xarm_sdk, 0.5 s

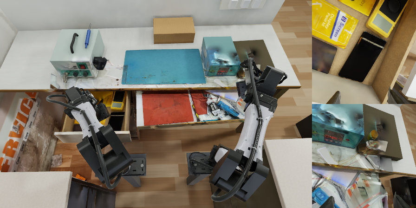R 288 -347 225, 76 -27 -59, -1 -92 40, 68. L 214 302 86, 35 -8 -93, 39 -89 22, 54. Camera -162 43 871, 48 1 -87, -2 -100 -2
right.set_servo_cartesian([288.3, -346.9, 224.7, 146.0, -44.3, 24.7])
right.set_gripper_position(628)
left.set_servo_cartesian([214.4, 301.8, 85.8, 166.6, -16.2, 27.4])
left.set_gripper_position(501)

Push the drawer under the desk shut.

right.set_servo_cartesian([288.3, -346.7, 224.8, 145.9, -44.3, 24.7])
right.set_gripper_position(633)
left.set_servo_cartesian([170.2, 311.9, 81.4, 168.1, -6.5, 54.2])
left.set_gripper_position(287)
